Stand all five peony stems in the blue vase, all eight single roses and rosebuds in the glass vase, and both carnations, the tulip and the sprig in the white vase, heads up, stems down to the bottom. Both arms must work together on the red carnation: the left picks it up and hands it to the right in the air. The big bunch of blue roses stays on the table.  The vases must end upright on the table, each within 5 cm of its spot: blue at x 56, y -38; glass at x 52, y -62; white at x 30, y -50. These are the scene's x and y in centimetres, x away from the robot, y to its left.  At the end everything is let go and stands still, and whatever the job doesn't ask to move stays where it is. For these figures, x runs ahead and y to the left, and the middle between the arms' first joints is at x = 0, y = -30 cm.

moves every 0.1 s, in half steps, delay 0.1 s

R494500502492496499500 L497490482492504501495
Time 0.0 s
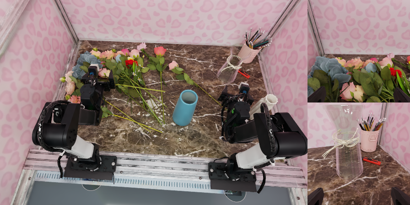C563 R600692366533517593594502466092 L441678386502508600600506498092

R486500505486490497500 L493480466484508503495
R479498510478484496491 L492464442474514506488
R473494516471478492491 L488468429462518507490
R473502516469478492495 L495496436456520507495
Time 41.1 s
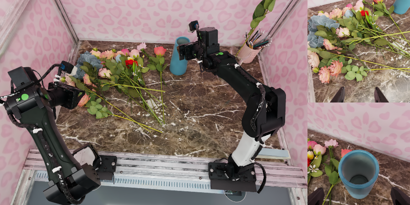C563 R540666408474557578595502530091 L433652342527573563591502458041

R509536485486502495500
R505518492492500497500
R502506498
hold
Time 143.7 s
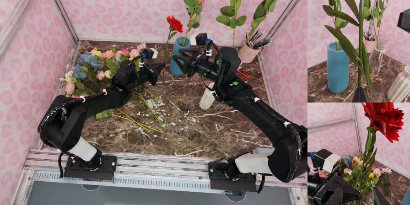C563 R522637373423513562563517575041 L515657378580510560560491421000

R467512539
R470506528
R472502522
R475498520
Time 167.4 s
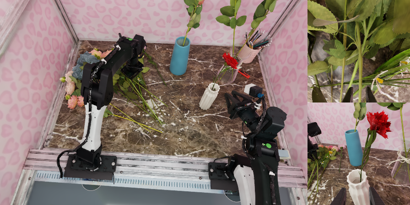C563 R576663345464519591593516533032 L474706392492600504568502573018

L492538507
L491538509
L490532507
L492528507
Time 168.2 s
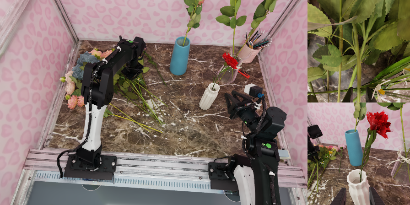C563 R576663345464519591593516533032 L474709393493600504568502573018

L492518501
L496512502
L500504502
hold
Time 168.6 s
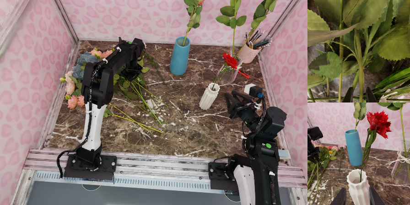C563 R576663345464519591593516533032 L472712393492600503568503573018

hold
hold
L502498500500500500482
L502498500500500500482
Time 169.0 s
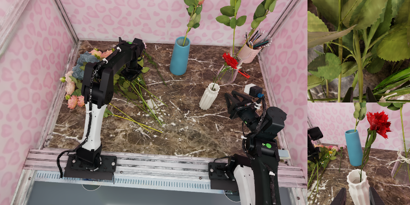C563 R576663345464519591593516533032 L472712393492600503568503573005

L502498500500500500495
hold
hold
hold
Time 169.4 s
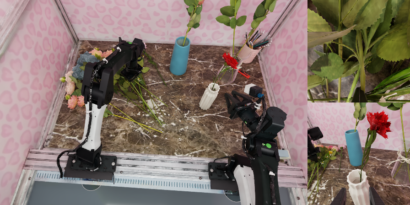C563 R576663345464519591593516533032 L472712393492600503568503573000

L505490508
L509480513502500502500
L507454510507504508500
L502432500511506513500
L493408492518512521500
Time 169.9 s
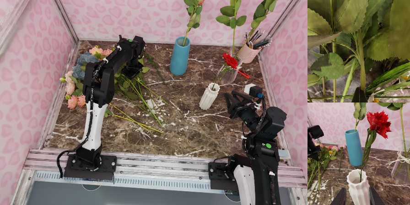C563 R576663345464519591593516533032 L473710396492600505569502573000

L493384490524516524500
L496348498536522527500
L495320508544528527500
L491352511536522521500
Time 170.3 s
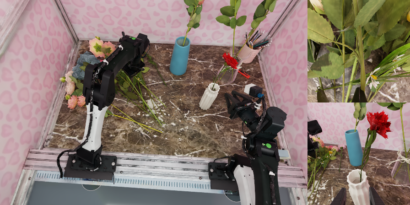C563 R576663345464519591593516533032 L474696395481597515575504566000

L487356509536522523500
L485360507534524527500
L486352505536528529500
L492338507540530527500
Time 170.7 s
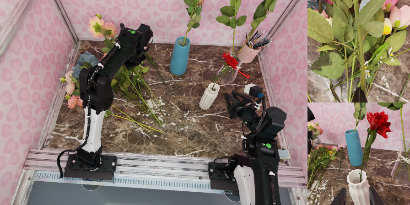C563 R576663345464519591593516533032 L474680397475592531582504556000

L490352503538524521500
L486374503532518520500
L486412499523510514500
L488438499517506509500
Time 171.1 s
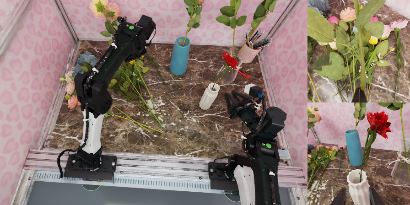C563 R576663345464519591593516533032 L474666398471585544588505548000

L492454497512504505500
L494454494514502503500
L494454494514500501500
L494456496514500501500
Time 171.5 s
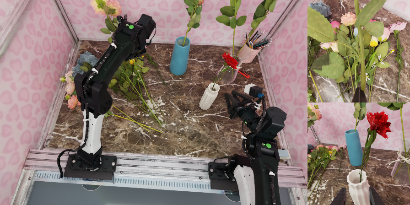C563 R576663345464519591593516533032 L474665398470584545588507546000

L496460496512500501500
L498474498508500501500
L500490502
L502502504
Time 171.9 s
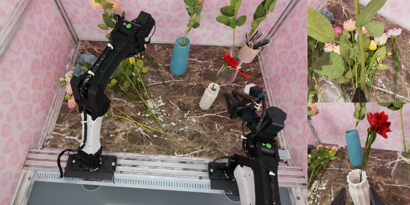C563 R576663345464519591593516533032 L473659397470582549588505547000

L502504504
L502504504
L502504504
L502504504
L502504504
L502502504
L502502504
L502504502
L502506502
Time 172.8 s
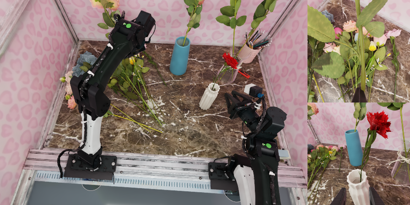C563 R576663345464519591593516533032 L473659397470581550588504547000

L500508502
L500508502
L502508500
L502508500
L500506500
L500504500
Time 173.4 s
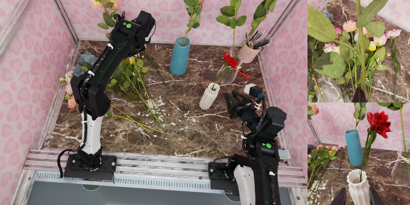C563 R576663345464519591593516533032 L473659398470581550588504547000

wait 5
L510488501508506497500
L520474502516510499500
L537448505528520498500
L548408504542526495500
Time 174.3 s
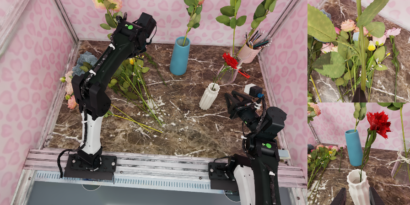C563 R576663345464519591593516533032 L475662398470581551590505544000

L553376506554530492500
L551362510560528491500
L549366514560528493500
L551376516560528493500
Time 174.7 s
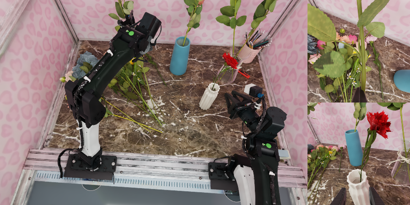C563 R576663345464519591593516533032 L485648399484568572596494527000

L553382516558530493500
L553376514558530493500
L555364514562530491500
L557358512561532489500
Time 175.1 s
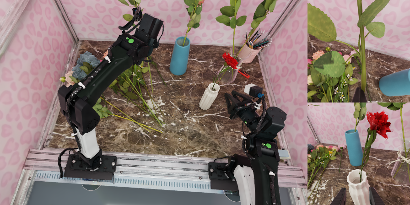C563 R576663345464519591593516533032 L494638401496551586599490510000

L557358508561532487500
L560356503561534487500
L562356499561536487500
L564354495561538487500
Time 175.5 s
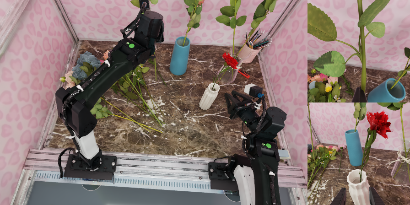C563 R576663345464519591593516534032 L501627404508532594599489496000

L562352491561540487500
L561352489563540487500
L565358489561542489500
L570366493561540489500
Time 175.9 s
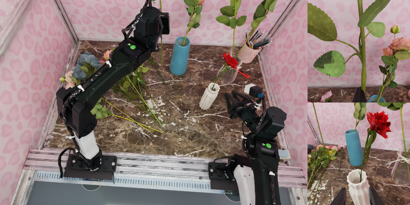C563 R576663345464519591593516534032 L510610405526506596596489475000

L579386506554536492500
L585400515548532492500
L565420509538526493500
L559440511528520494500
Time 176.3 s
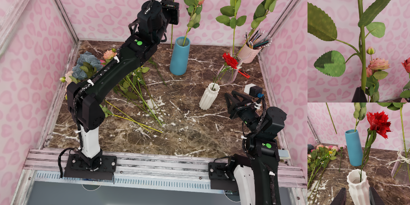C563 R576663345464519591593516534032 L521601410537489592592493462000

L559454515520514494500
L553472514516510495500
L547504508512510497500
L530534502506508500500
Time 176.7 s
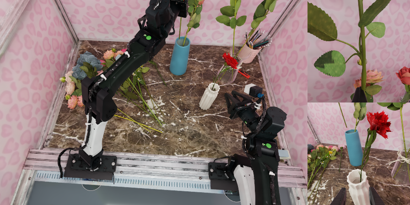C563 R576663345464519591593516534032 L529599415540482590591494458000

L520540498506508498500
L516550501504508498500
L512548499504508496500
L510542499504508494500
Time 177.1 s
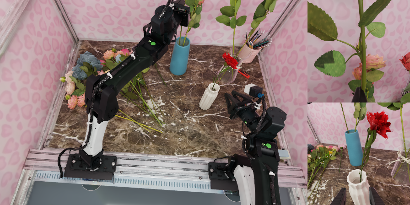C563 R576663345464519591593516534032 L532612417541487590591496458000

L508544501503508492500
L508520497505508490500
L508528499503508490500
L510542501501508492500
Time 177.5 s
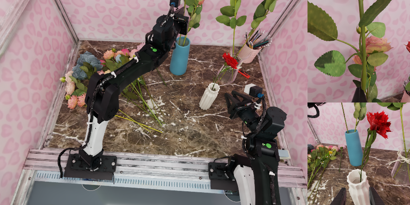C563 R576663345464519591593516534032 L533622418542489590590496458000

L510540501499508492500
L512554503498508494500
L512560505495510492500
L510550503497508492500
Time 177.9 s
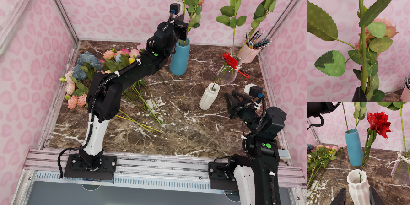C563 R576663345464519591593516534032 L533631419542493590590495458000

L511556507497508492500
L509556507497508492500
L507548508497508492500
L507542508497508492500
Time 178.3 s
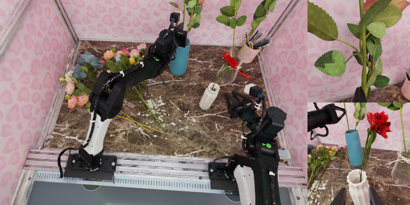C563 R576663345464519591593516534032 L535645420543498590590493457000

L504532506499506492500
L502524506501506492500
L500518504501506492500
L500514504501506492500
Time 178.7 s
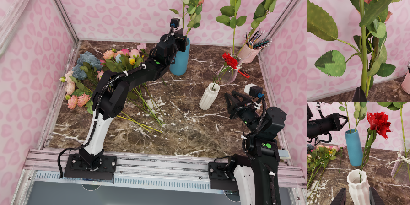C563 R576663345464519591593516534032 L536651421543501590590492457000

L498506504503506492500
L498504504504506494500
L498506504504506494500
L500510502502506494500
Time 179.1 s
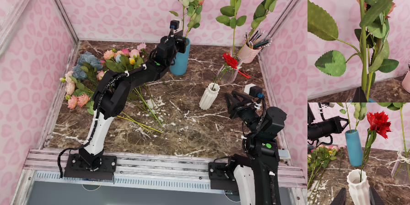C563 R576663345464519591593516534032 L536653422543501590590491457000

L500512502502506494500
L500508502502506494500
L500504502502504494500
L500504502502504494500
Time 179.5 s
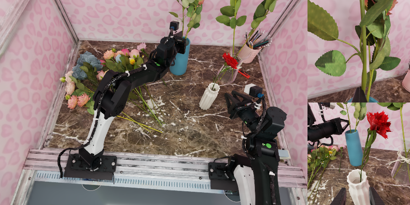C563 R576663345464519591593516534032 L536654422544501590590491457000

L500504502502504496500
L500504502502504496500
L500504502502504496500
L500504502502504496500
